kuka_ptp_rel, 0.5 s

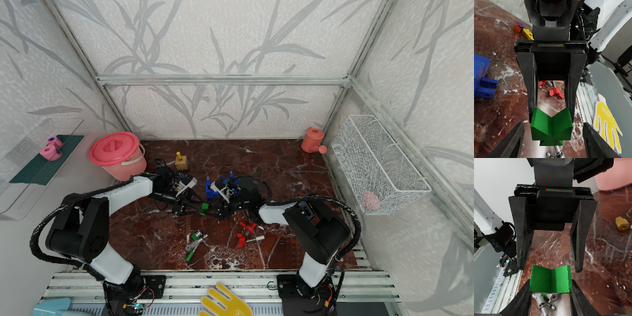R joints 37 104 42 40 -56 12, 241 55 129, -9 98 -20, 87 -2 -49, 38. L joints -13 100 59 -50 74 58, 247 86 140, -20 -94 -27, -86 4 51, 56. Camera -53 -57 797, 64 0 -77, 0 -100 0

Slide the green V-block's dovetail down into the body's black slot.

R: PTP_REL {A1 0.00, A2 0.00, A3 0.00, A4 -0.17, A5 0.20, A6 0.00}
R: GRIP(27.4)
L: PTP_REL {A1 -0.57, A2 -0.50, A3 -0.85, A4 2.34, A5 -0.05, A6 -2.65}
L: GRIP(54.7)
